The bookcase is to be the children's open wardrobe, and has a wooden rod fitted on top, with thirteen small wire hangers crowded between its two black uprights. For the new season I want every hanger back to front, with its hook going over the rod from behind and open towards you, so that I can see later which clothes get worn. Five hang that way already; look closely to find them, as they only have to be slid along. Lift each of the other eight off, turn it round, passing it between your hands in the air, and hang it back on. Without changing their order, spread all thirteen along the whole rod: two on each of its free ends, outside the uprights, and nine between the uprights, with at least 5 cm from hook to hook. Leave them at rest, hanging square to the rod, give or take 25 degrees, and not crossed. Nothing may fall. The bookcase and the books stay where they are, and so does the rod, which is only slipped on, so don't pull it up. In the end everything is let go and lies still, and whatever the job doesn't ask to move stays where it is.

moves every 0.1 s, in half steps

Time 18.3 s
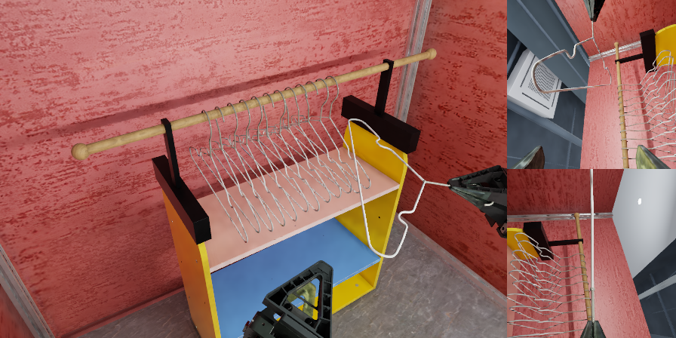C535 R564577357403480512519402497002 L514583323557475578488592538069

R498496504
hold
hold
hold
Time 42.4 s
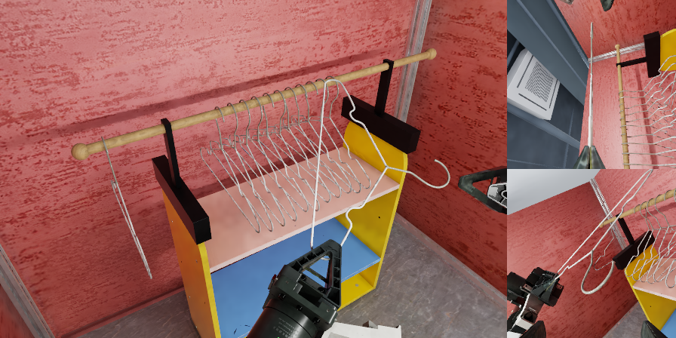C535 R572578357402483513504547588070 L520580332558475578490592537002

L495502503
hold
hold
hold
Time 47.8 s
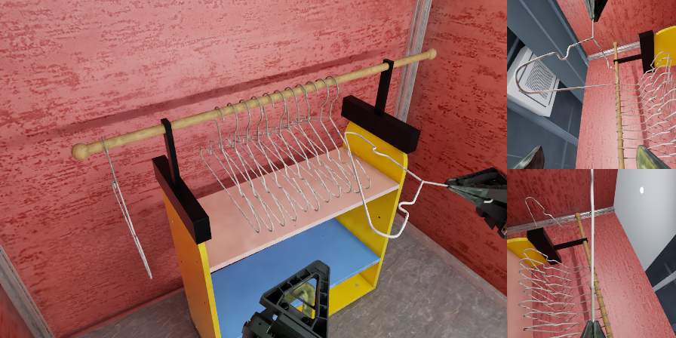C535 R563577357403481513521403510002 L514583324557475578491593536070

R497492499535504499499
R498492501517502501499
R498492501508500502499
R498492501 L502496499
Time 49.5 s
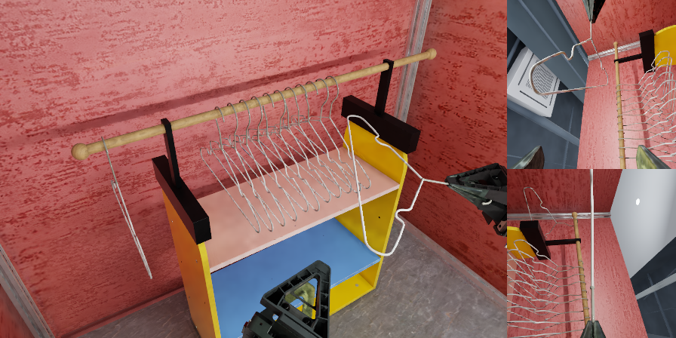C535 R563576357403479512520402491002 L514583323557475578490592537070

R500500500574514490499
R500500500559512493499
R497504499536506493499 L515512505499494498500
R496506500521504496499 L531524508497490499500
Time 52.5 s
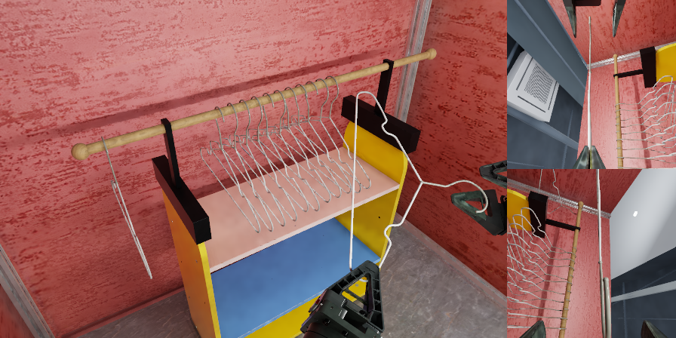C535 R573579357403480513514407465070 L530584328557474578491592537002

R555506474445482507500 L454462492512512478499
R513502491418480510500 L458462475514516462499
R484498501389474512500 L458478461517522437499
R472498508368472513500 L455478441522522419499
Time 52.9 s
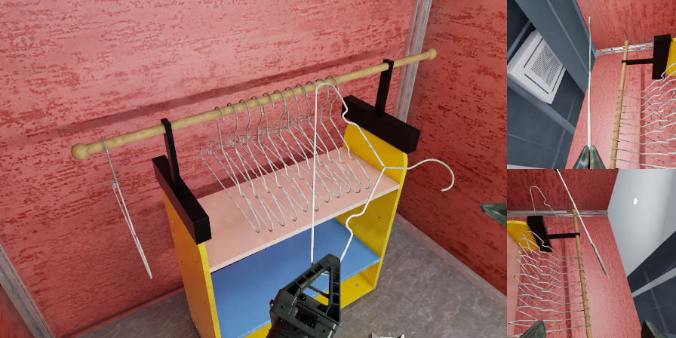C535 R578578355403479512522402503070 L519585331551461577511592539002

R477496505362472515500 L449476421528524403499
R488496500362474518500 L436470412532522391499
R496496498363476517500 L421478422531520385499
R495496496365474516500 L409492437526518381499
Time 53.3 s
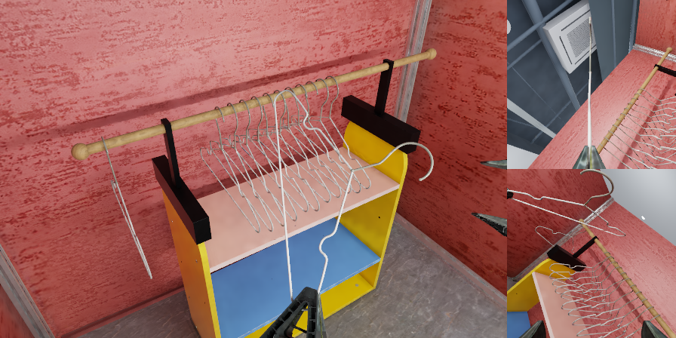C535 R574579357403480513523427565070 L511588321530434568555571544002

R497496495365474516500 L403504449522514379499
R497494492365472516500 L401514454517512379499
R496494493365472516500 L405524464513510384499
R495494496367472515500 L406532472511508391499
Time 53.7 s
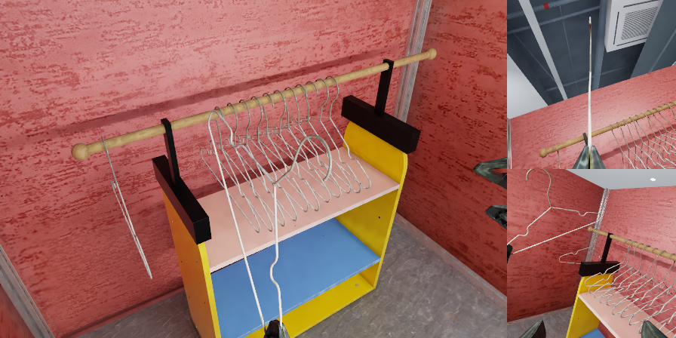C535 R574578356403480513516483597070 L501589312494420560587526543002

R493494497371474514500 L431526482506508420499
R492494498377476513500 L457520489501508447499
R495496496408482509500 L477514498499504472499
R496496498439488506500 L492512505497504485499
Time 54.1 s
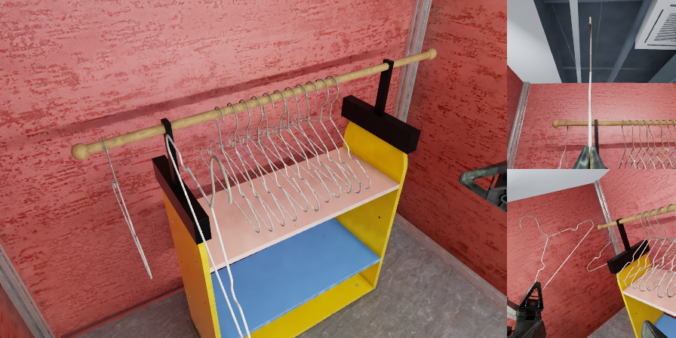C535 R572579357402482513505536593070 L494590309474422557591499541002

R497500499468494502500 L495512510496502493499
R503496493484496501500 L499510513493504497499
R505494492494498502500 L501508513494504499499
R505494492 L503508512494504502499
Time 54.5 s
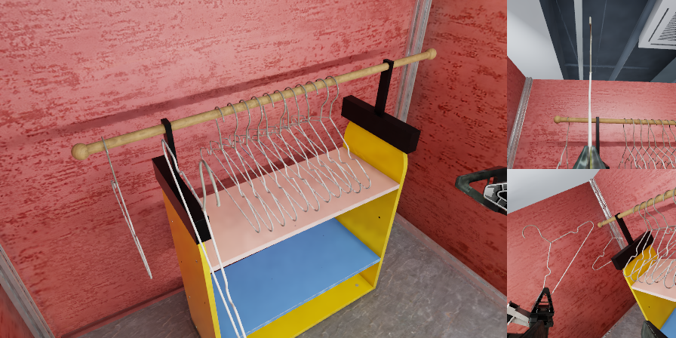C535 R571579358402483513504546589070 L493591309472423557591496540002

R505496492 L504506509494502502499
R506494494 L503504508
R505496497 L506502506
R503496498 L506498501
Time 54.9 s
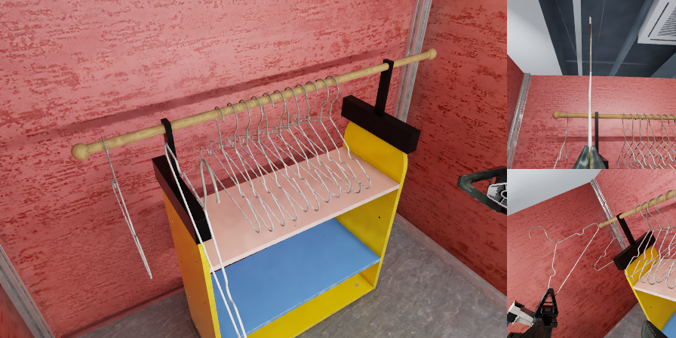C535 R572578357402483513503547588070 L493592310471425559592497540002

L503496498
L503496498
L503496498
L502496496
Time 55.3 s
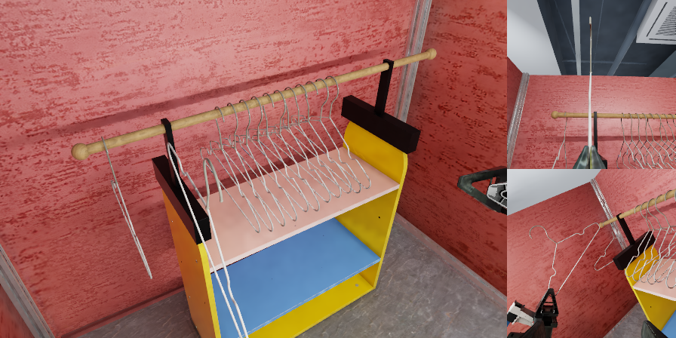C535 R572578357402483513503547588070 L494592311472425560592497540002

L501496497
L501496497
L500496496
L500496496
L500496496
L501496497
L501496497
L500496496
L500496496
L500496496
L500496496
L500496496
L501496497
L479522523488502493499
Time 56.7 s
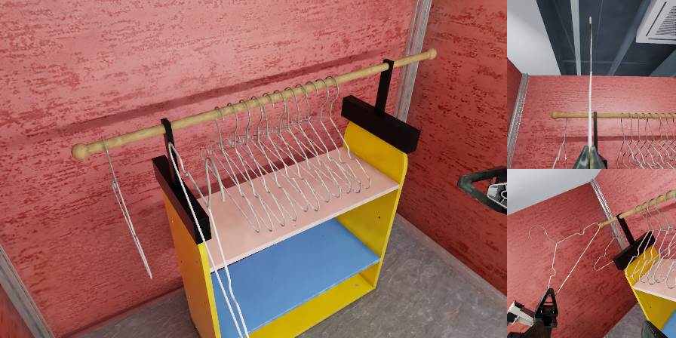C535 R572578357402483513503546589070 L494592311472425560592498540002

L456550550472504487499
L434564571462498482499
L427570590456496476499
L436566611455496474499
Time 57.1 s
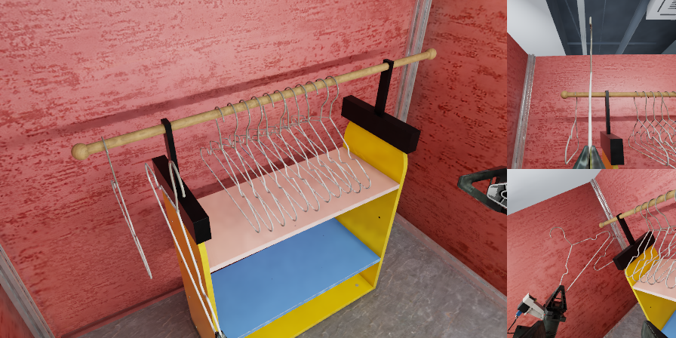C535 R572578357402483513503546589070 L484598318464436568589498545002

L443564618458494475499
L448556615463496476499
L447548606468494476499
L449534587481496481499
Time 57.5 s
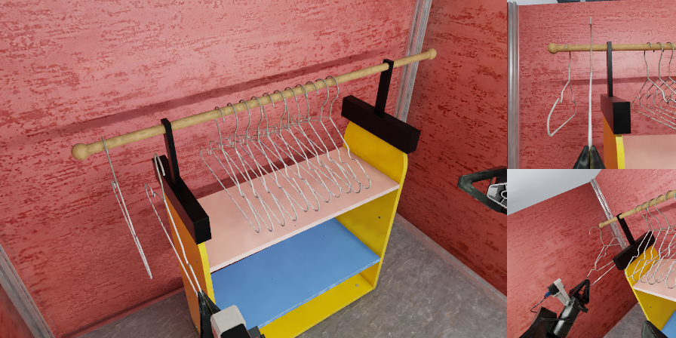C535 R572578357402483513503546589070 L476607339458457580589499547002

L452528574491498487499
L455518555503498493499
L457506547513498499499
L456490554512500500499
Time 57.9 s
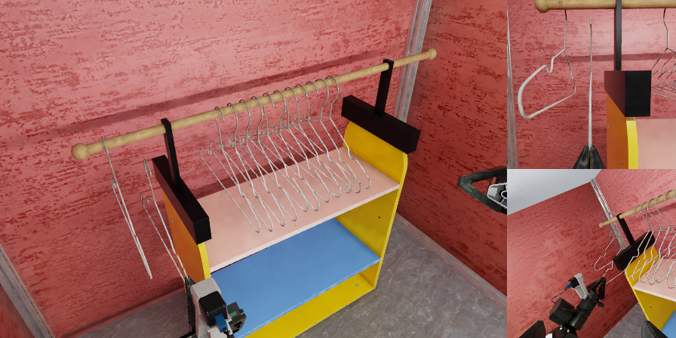C535 R572578357402483513503546589070 L468616352454466582588499548002

L456476561506500498499
L457460563498500494499
L462456560489500490499
L472452542481500486499
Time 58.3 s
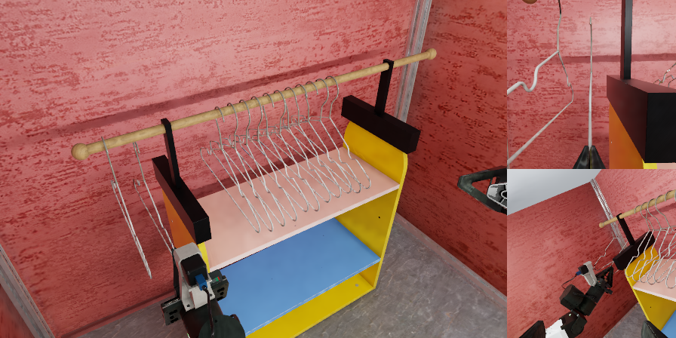C535 R572578357402483513503546589070 L462610363454468583588498548002

L479456526473500484499
L489440502484498489499
L497426488496498493499
L503442482510498501499
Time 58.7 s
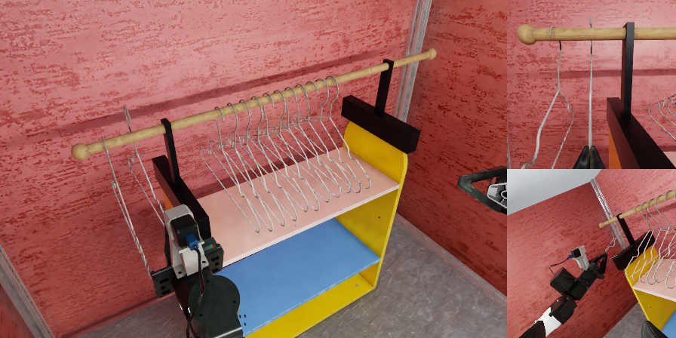C535 R572578357402483513503546589070 L462594362454470584588498548002

L504456481522498508499
L499508491512498504499
L500538493506500501499
L502534492
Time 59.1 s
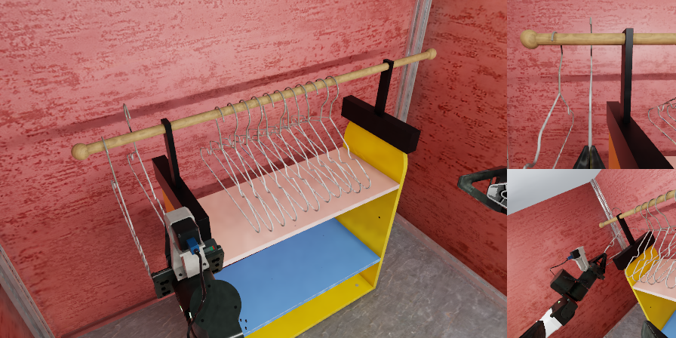C535 R572578357402483513503546589070 L462597363454469583588498548002

L503508486
L504484483509498503499
L504478481511498502499
L504482483509498503499
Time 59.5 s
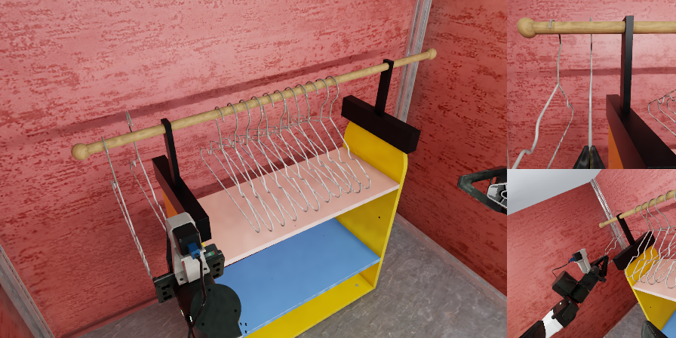C535 R572578357402483513503546589070 L462599363454469583588498548002

L502484484508498502499
L514490474514496503499
L525500469518496505499
L524516475515496505499
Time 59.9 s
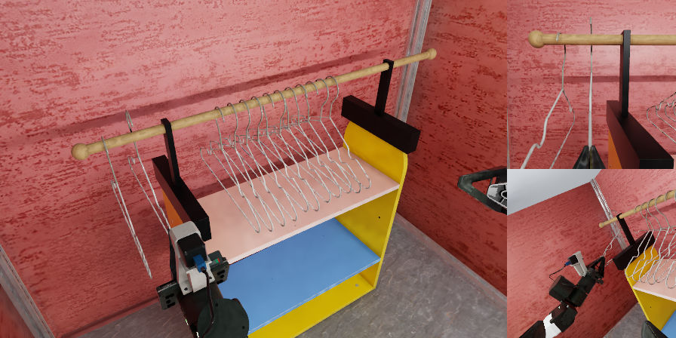C535 R572578357402483513503546589070 L465598359454464581588497548002

L524520482512496504499
L515522490509496503499
L509526496507496503499
L502524503500498500499
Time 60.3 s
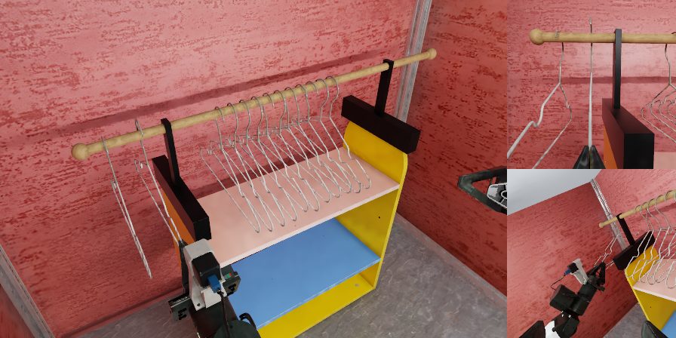C535 R572578357402483513503546589070 L468602357455459579588496548002

L498522511494500499499
L497514509492500498499
L498514508494500499499
L498514508494500499499
L499514510494500499499
L498514508494500499499
L498514508494500499499
L498512508494500499499
L498514508494500499499
L498512508494500499499
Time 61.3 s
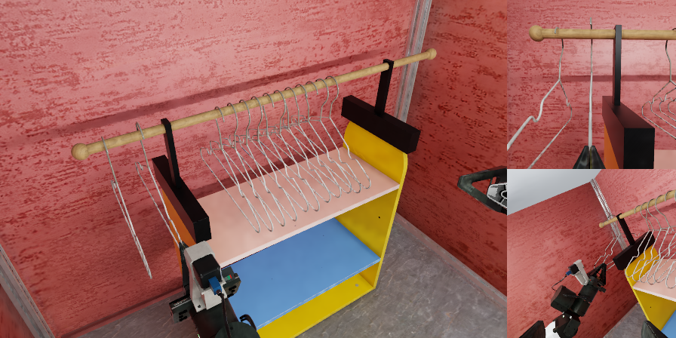C535 R572578357402483513503546589070 L468603357455460580588496548002

L498512508
L498510508
L499506506
L499504506
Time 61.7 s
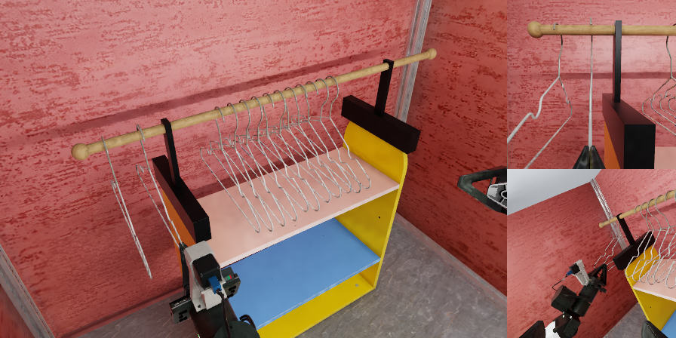C535 R572578357402483513503546589070 L467604358454461580588497548002

L499504506
L499502503
hold
hold
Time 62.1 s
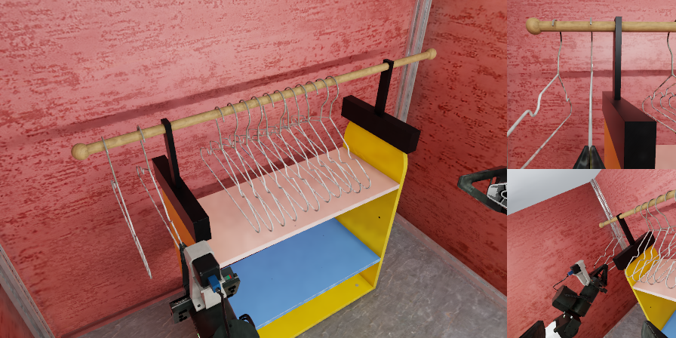C535 R572578357402483513503546589070 L467605358454462580588497548002

hold
hold
L500498500500500500529
L500498500500500500529
L500498500500500500519
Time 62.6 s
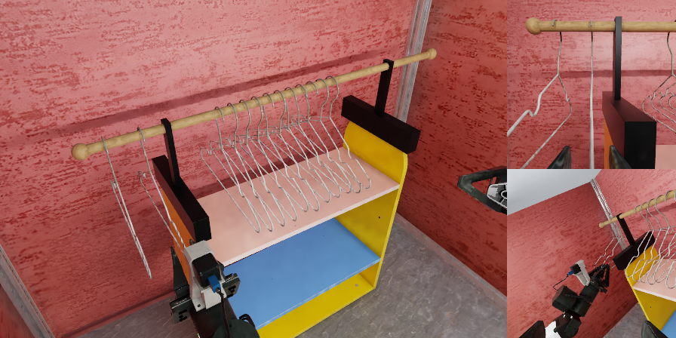C535 R572578357402483513503546589070 L467605358454462580588497548030

hold
hold
hold
L519516466497498499500
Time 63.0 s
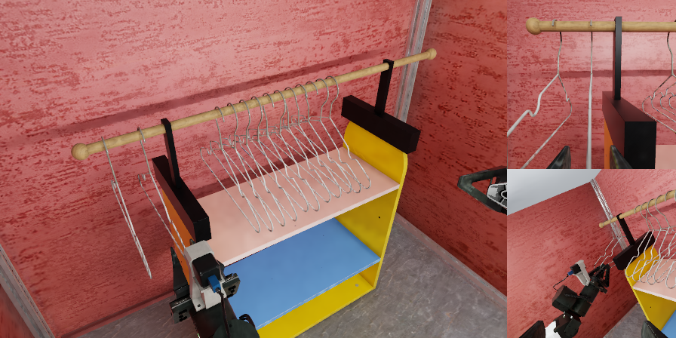C535 R572578357402483513503546589070 L467605358454462581588497548030

L536534434493496500500
L553546423493494500500
L556538428496492500500
L574516478503492501500
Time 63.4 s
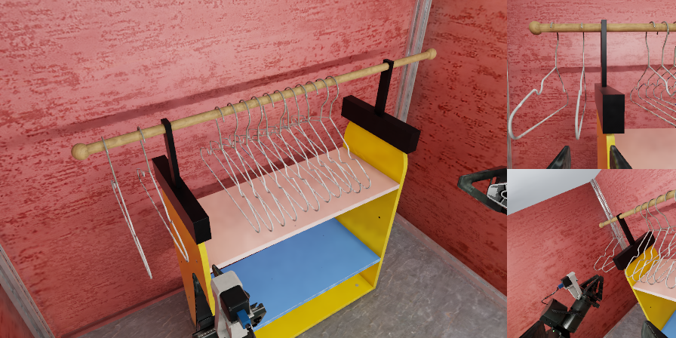C535 R572578357402483513503546589070 L478609348456462582588498547030

L586506523506492498500
L602504558506496498491
L599504569505494497491
L564492551506494498495
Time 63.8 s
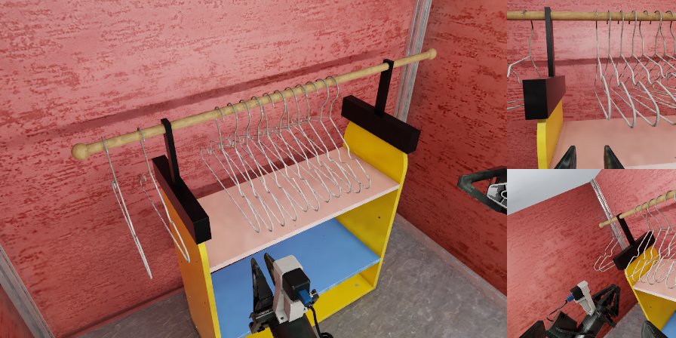C535 R572578357402483513503546589070 L500614361463465586592501540022

L529474531511496498500
L495466503512494497500
L487464491512494497500
L488474489509494496500
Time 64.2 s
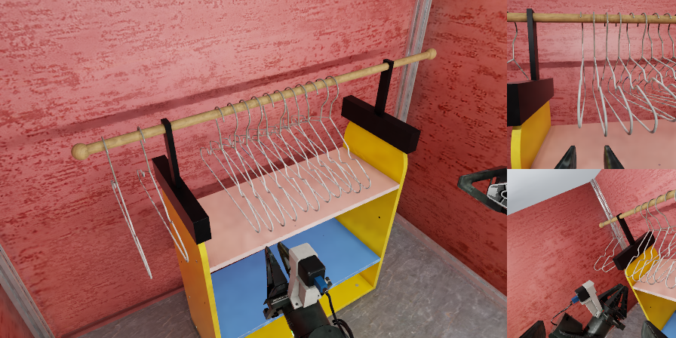C535 R572578357402483513503546589070 L503612364462463585592500540022

L489482490508494497500
L490484492505496497500
L490486495503496498500
L492488495
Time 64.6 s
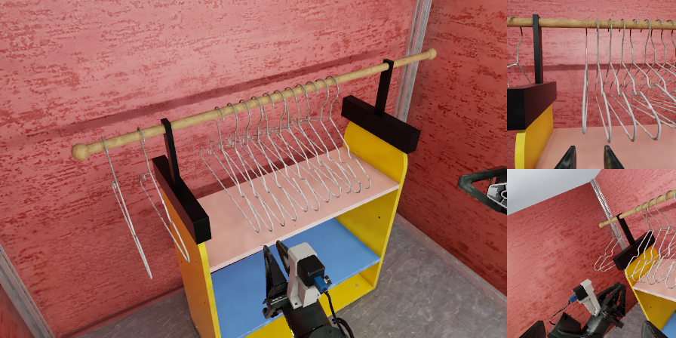C535 R572578357402483513503546589070 L502611363461461584591498541022

L493494497
L496500500
L496502500
hold
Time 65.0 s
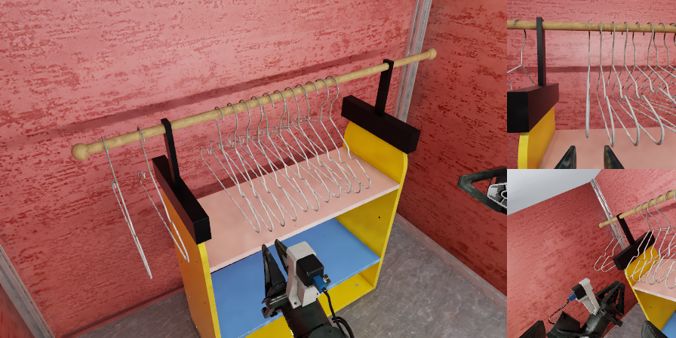C535 R572578357402483513503546589070 L502610363460461583591497542022

hold
hold
hold
hold
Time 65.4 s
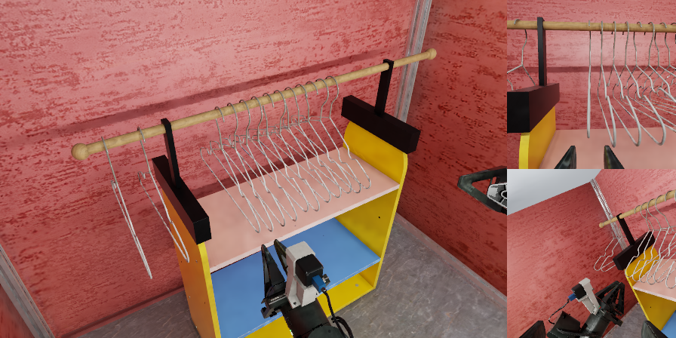C535 R572578357402483513503546589070 L502610363460461583591497542022

hold
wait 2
L489494516
L478486529500498500500
L482488528
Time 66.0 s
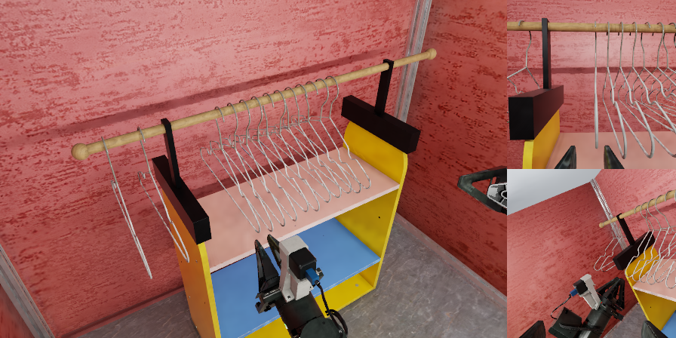C535 R572578357402483513503546589070 L498608365457461582589497545022

L497498518
L508504509498506501500
L510502505500506500500
L510502505
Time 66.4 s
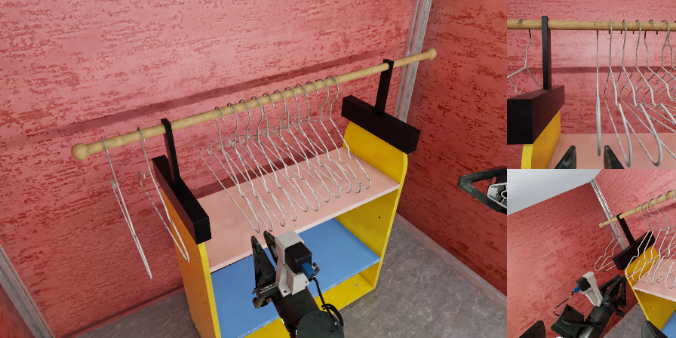C535 R572578357402483513503546589070 L498608366457462582589497545022

L509502503
L503498519498506501500
L497494535498506501500
L488488544
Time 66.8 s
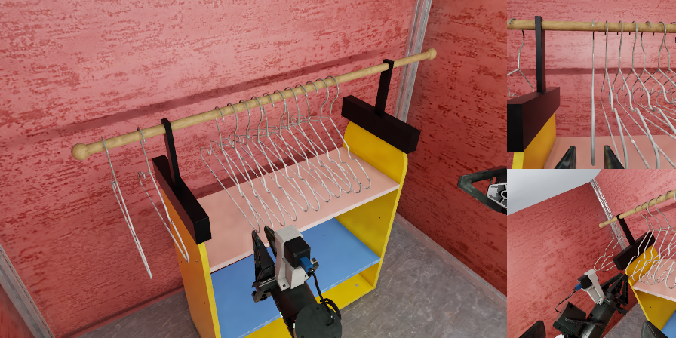C535 R572578357402483513503546589070 L497607369459461583590497543022

L485488543
L487488532
L489488524
L493492512
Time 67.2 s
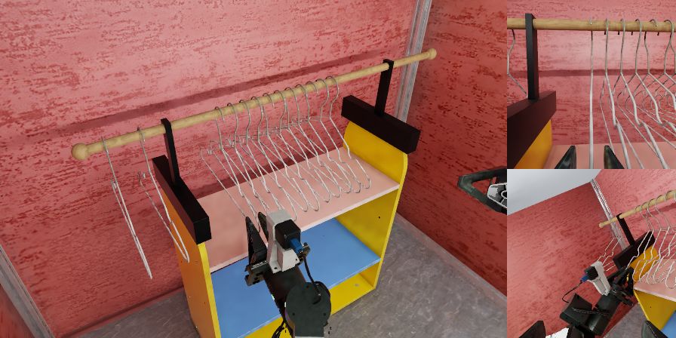C535 R572578357402483513503546589070 L495605374460462583590497543022

L497498502500498500500
L499500498500498500479
L499502498500498500478
L499502498502498499493
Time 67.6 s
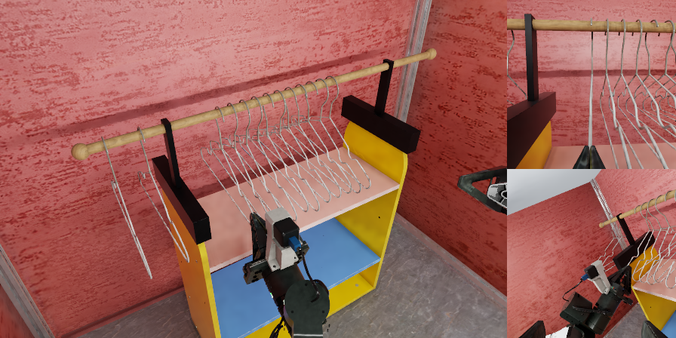C535 R572578357402483513503546589070 L495605375460462583590497543002

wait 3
L480486484
L461472468503496501499
L436484463501492502499
L421500458498490501499
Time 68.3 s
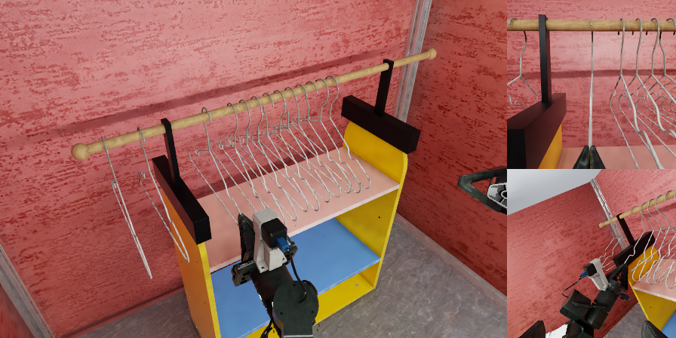C535 R572578357402483513503546589070 L488604373457462582589498546002

L438502459502492499499
L466506465503496501499
L491504479
L500500486
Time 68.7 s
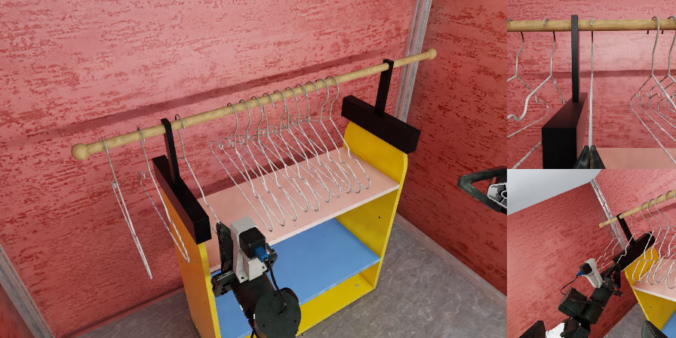C535 R572578357402483513503546589070 L481604369453462580587498550002

L501498487
L501498487
L501498487
L501498487
L501496490
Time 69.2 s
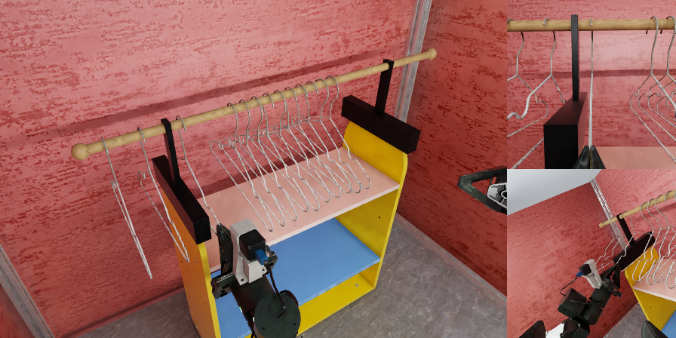C535 R572578357402483513503546589070 L481605368454462580587498549002

L500496493
L501494494
L500496496
L500494496
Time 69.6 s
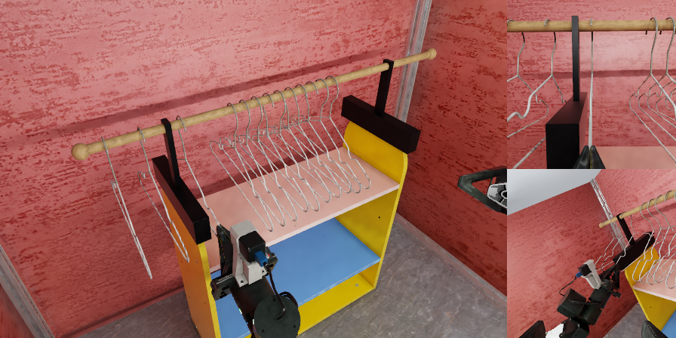C535 R572578357402483513503546589070 L481605368454461580587498549002

L501496497
L501496497
hold
hold
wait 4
